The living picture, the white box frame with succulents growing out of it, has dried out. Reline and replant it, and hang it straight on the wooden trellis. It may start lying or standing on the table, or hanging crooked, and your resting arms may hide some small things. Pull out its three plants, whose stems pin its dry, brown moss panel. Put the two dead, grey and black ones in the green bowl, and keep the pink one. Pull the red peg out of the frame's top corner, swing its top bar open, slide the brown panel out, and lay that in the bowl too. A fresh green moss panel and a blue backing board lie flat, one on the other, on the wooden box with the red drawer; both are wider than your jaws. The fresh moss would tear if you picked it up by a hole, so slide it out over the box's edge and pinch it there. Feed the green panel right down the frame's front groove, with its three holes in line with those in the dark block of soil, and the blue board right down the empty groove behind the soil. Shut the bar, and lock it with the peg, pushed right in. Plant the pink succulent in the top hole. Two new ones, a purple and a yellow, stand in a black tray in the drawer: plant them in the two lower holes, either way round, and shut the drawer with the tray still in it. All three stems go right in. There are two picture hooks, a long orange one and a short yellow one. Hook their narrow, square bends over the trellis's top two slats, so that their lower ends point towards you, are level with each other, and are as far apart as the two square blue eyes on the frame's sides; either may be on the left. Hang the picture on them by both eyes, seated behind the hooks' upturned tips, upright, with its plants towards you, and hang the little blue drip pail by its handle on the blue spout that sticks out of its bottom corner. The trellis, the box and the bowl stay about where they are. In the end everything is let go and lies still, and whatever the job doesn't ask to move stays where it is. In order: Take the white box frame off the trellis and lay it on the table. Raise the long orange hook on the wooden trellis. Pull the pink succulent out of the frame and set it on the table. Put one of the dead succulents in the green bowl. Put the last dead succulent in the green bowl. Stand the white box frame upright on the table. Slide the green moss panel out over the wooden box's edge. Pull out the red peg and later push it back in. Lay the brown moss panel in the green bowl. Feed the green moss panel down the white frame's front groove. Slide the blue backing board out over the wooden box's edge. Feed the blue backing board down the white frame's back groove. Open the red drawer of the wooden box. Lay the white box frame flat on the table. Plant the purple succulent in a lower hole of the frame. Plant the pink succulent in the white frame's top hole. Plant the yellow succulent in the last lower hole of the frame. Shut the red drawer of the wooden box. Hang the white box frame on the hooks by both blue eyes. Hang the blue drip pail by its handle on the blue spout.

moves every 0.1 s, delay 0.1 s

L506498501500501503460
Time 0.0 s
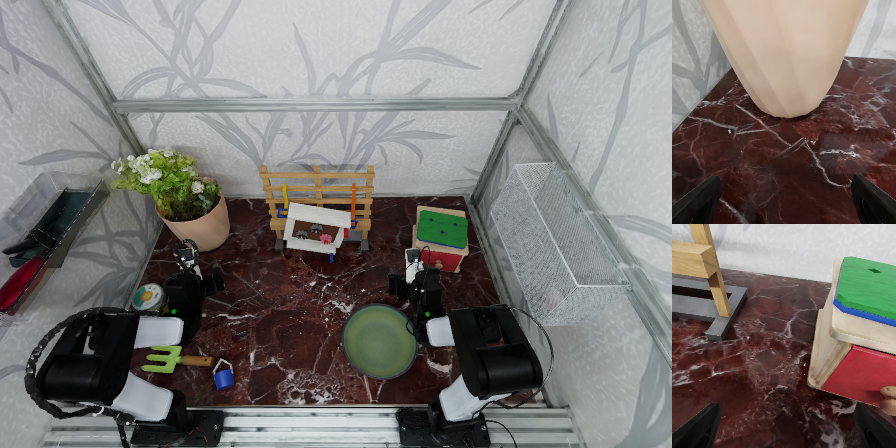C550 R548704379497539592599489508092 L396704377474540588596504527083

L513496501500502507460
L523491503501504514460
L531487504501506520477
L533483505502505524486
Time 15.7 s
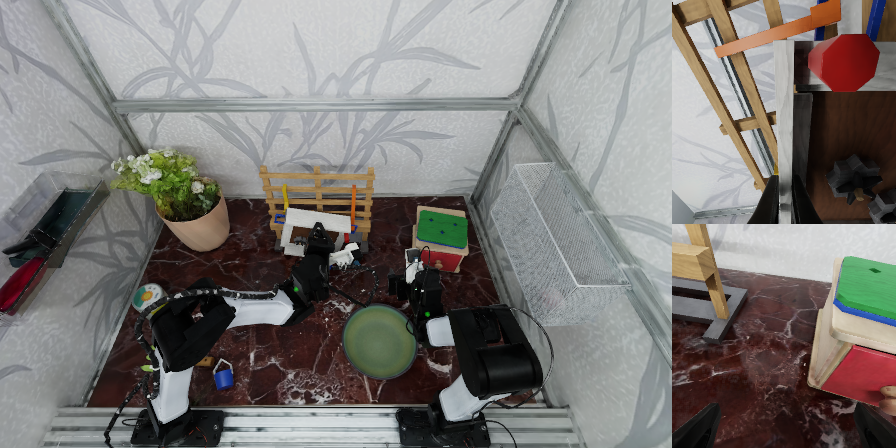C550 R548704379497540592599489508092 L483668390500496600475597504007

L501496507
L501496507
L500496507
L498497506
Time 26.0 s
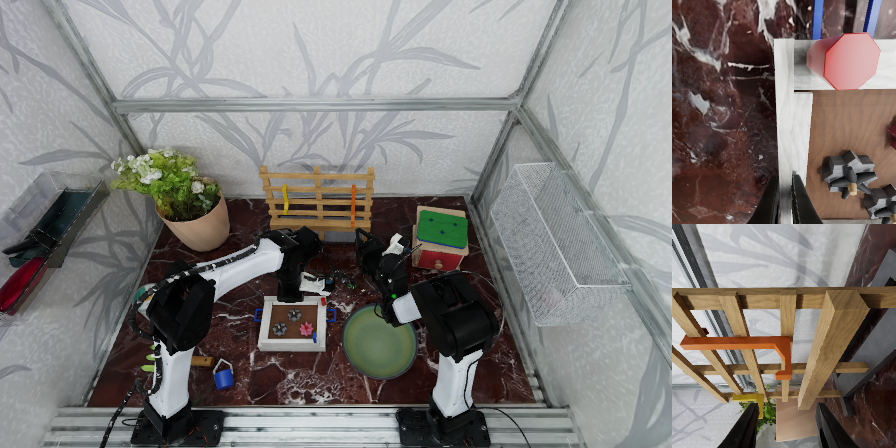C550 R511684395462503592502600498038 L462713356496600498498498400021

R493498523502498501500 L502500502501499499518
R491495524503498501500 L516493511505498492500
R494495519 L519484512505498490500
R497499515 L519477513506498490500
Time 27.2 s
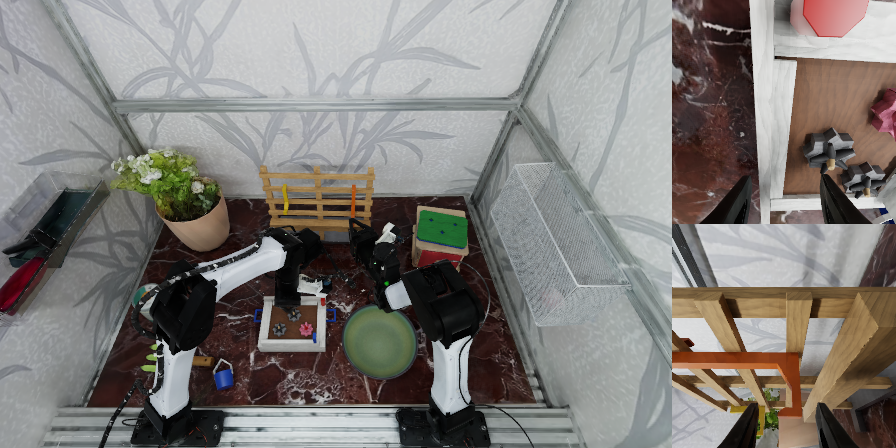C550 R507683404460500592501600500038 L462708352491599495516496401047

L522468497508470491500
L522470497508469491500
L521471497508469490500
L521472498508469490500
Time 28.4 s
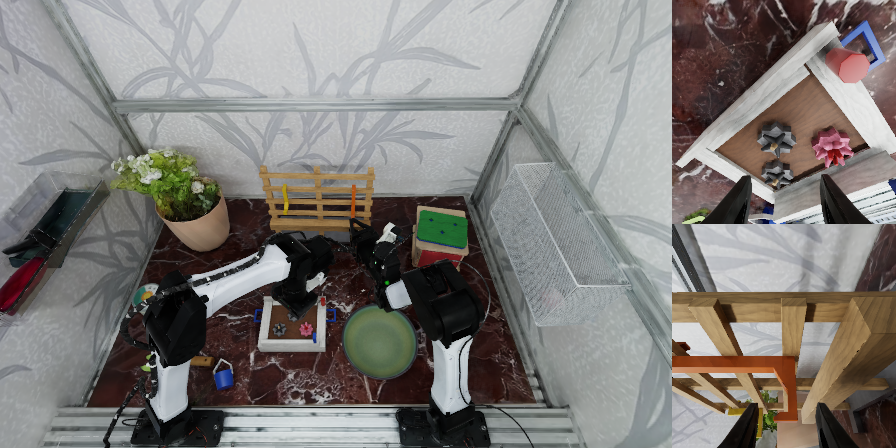C550 R507684404460501592501600500038 L468702342490599496580505440047

L518489494507469491500
L519491495507469491500
L519492496507470491500
L520491498507472490500
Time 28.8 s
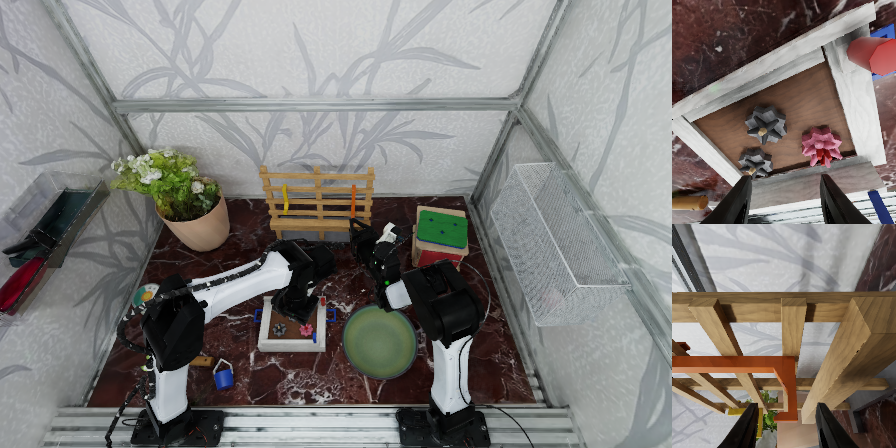C550 R507684404460501592501600500038 L469704337490599495593508464047

L519491500507477490500
L519491501507479490500
L519490501508480490500
L519490502507482490500
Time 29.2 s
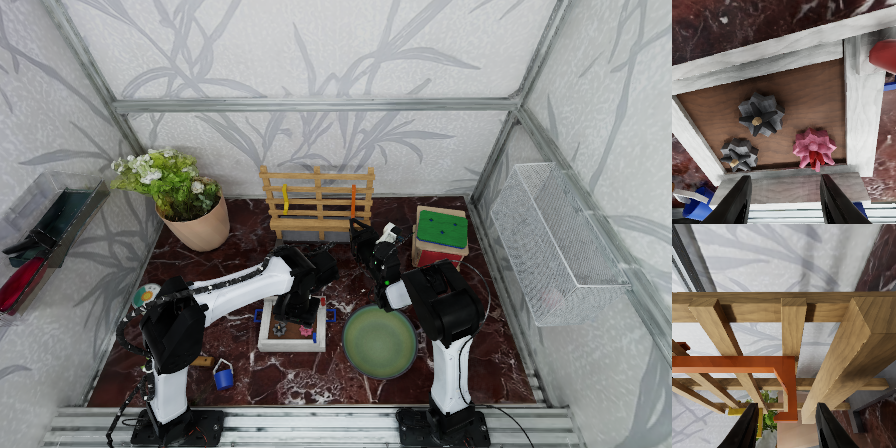C550 R507684404460501592501600500038 L470705335490599495598509482047

L518489502507484490500
L517489504507487490500
L516489504506490490500
L516488505506493490500
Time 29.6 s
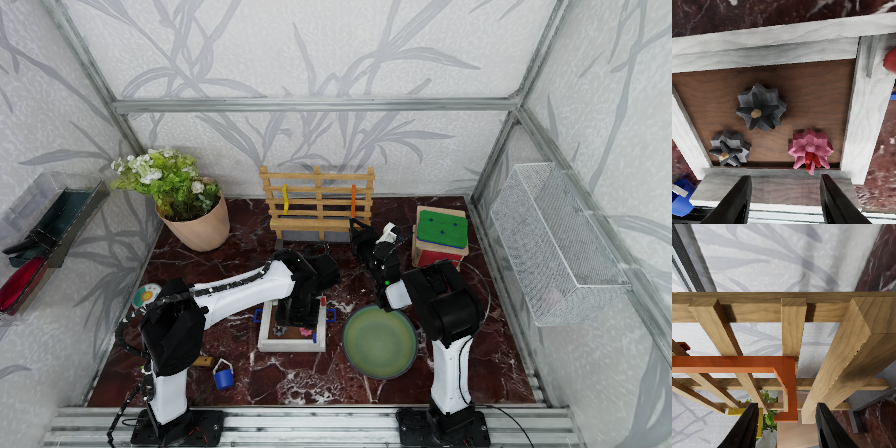C550 R507684404460501592501600500038 L471706334490599495599509495047

L516487506506495490500
L516487506506497491500
L515486506506497491500
L515486506506498491500
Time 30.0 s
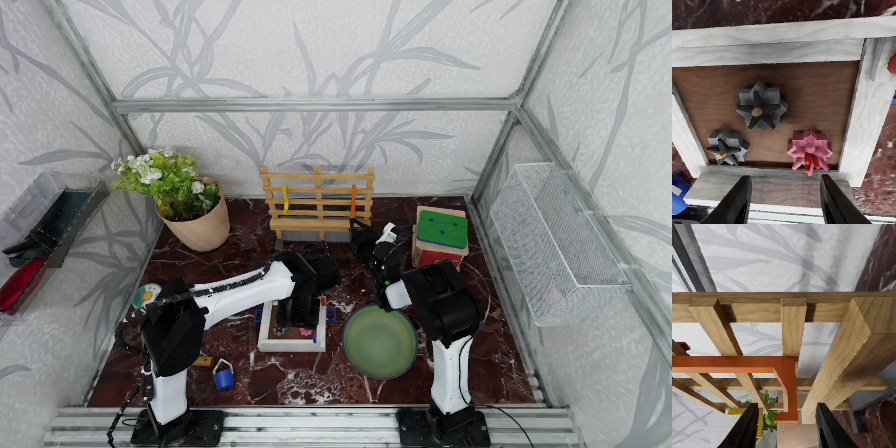C550 R507684404460501592501600500038 L472706334491600496600509497047

L513488506505498492500
L510492505503499494500
L506498503501499497500
L503500502
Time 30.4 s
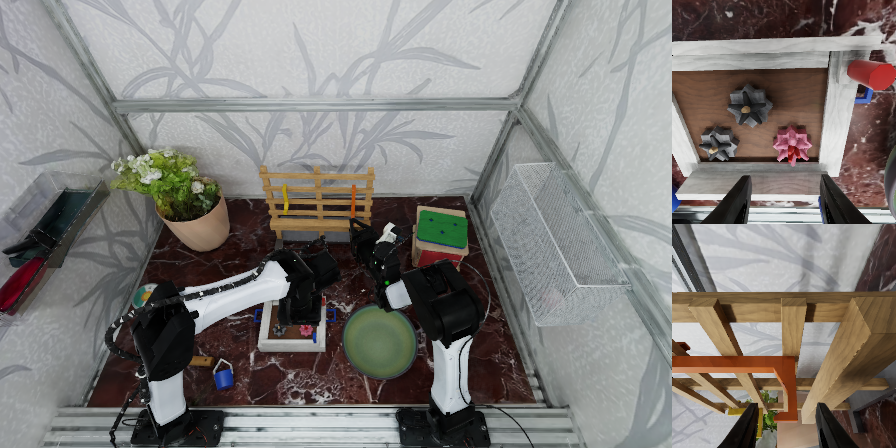C550 R507684404460501592501600500038 L475703335498600500600502499047

hold
hold
hold
R500500500500500501462 L501509500
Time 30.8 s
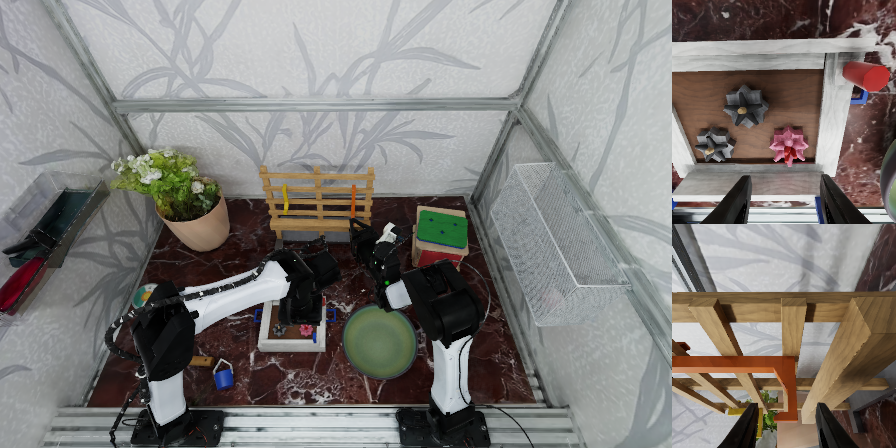C550 R507684404460501592501600500038 L475703335499600500600501499047

R500500500500500501462 L502519500500499500500
R500500500500500501484 L502526499
R500501500499500500487 L499533497
R500501500499500500487 L499526497
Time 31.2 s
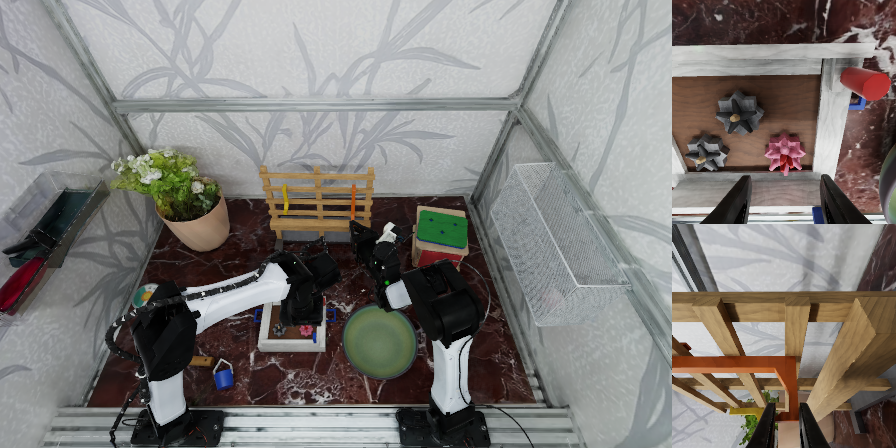C550 R507683404460500591501600501014 L476706336500600501600500500047

R500501500499500500487 L499524498
L499522498
L498520497498500502500
L497518496497500502500
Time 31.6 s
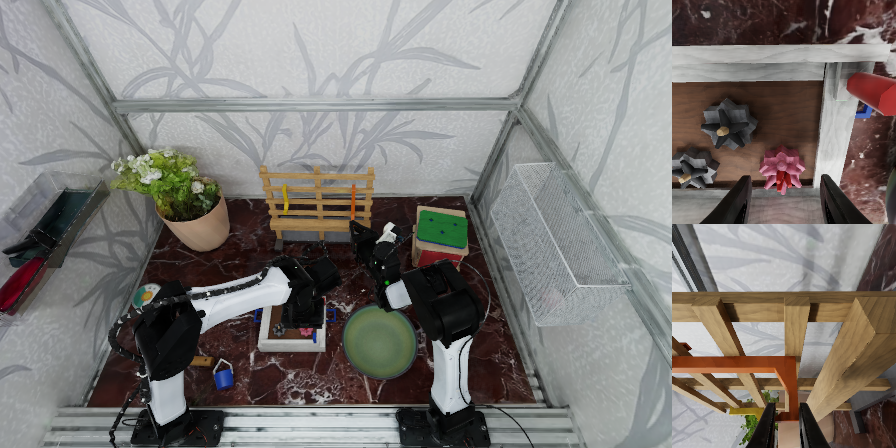C550 R507683404460500591501600500014 L476710336502600502600498500047

R499500498498500500490 L496515496497500503500
R498500497496499499490 L495513496497500503500
R498496497496499499490 L494513495497500503500
R499493497496500499490 L494513495497500503500
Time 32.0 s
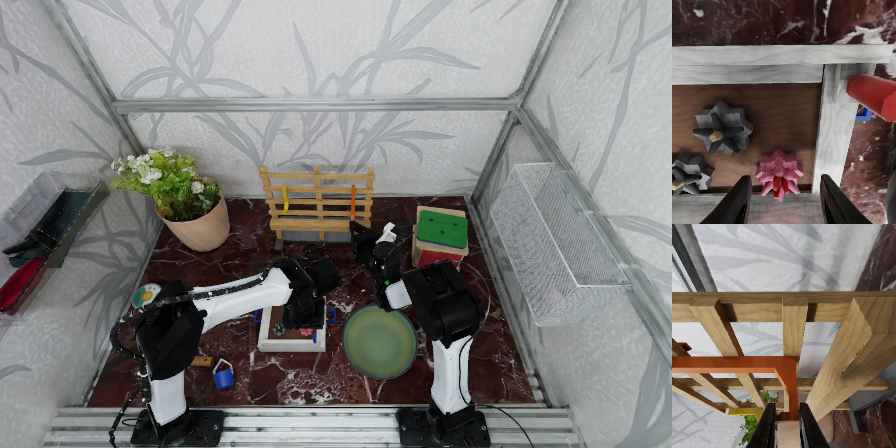C550 R507683404460501591501600499014 L477710336502600502600498500047

R499492497496500500490 L495512496497500503500
R500490497 L497507498
R500487497499500501490 L499502500
R499485497
